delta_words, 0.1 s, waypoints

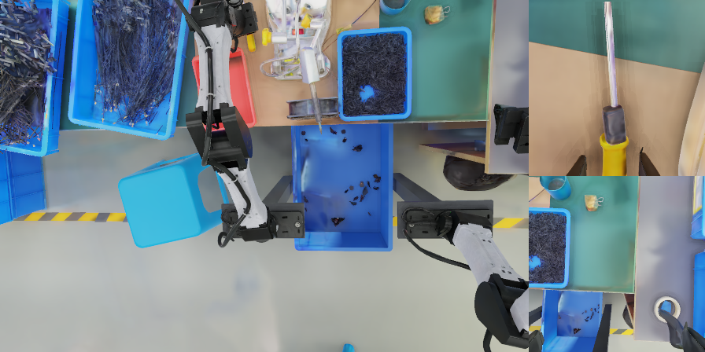R 330 709 27, -3 88 47, 100 -1 7, 92. L -206 1015 254, 14 97 21, 96 -18 19, 33. Camera 1032, -15 98 -13, 99 16 0

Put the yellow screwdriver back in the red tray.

R right 0 tipaway 0 L right 1 up 2 away 3 tipaway 1 cw 1 tipleft 1 open 1
